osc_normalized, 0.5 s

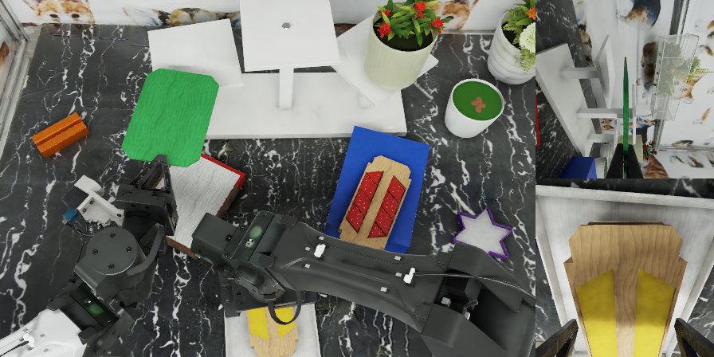R 163 15 43, -1 -2 -100, 17 -98 1, 90. L 314 171 208, 99 -10 -5, 4 -4 100, 3. Camera -17 6 836, 44 1 -90, 2 -100 -1

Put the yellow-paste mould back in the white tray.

[0.013, -0.334, 0.231, 0.011, 0.073, -0.174, -1.00, -0.146, -0.391, -0.098, 0.007, 0.009, -0.149, 1.00]
